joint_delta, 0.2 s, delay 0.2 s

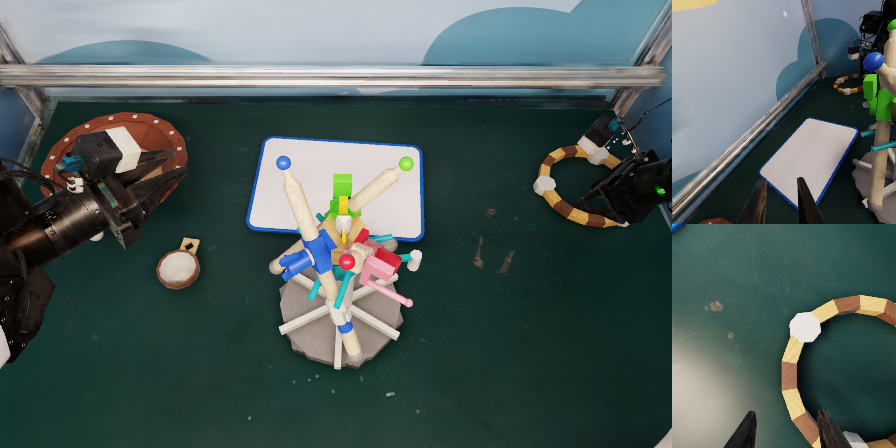R joints -22 122 95 -47 -29 -61, 464 -410 75, 41 35 -85, 67 -74 2, 41. L joints 2 72 41 25 50 25, 367 192 268, 66 -74 -8, -72 -61 -34, 24. Camera 4 10 703, 54 -1 -84, -1 -100 1

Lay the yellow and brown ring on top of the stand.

R503524509499515505501 L502501526479507484499
